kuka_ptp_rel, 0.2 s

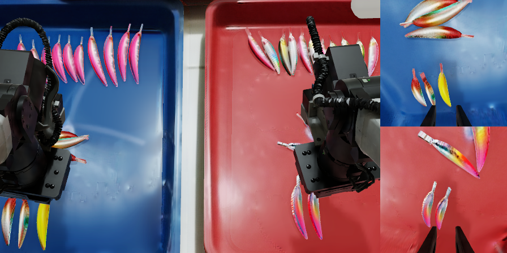R joints 7 104 74 -59 0 -5, 329 -192 66, 2 0 -100, 20 -98 0, 23. L joints -4 101 72 -60 0 6, 320 206 73, 3 0 -100, -18 -98 -1, 25. Camera 10 3 859, 46 -1 -89, -1 -100 0

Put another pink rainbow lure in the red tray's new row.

R: PTP_REL {A1 -1.10, A2 5.76, A3 7.72, A4 -1.94, A5 0.27, A6 -5.58}
R: GRIP(23.3)
L: PTP_REL {A1 -0.40, A2 4.35, A3 5.55, A4 -0.81, A5 -0.08, A6 18.91}
L: GRIP(25.4)
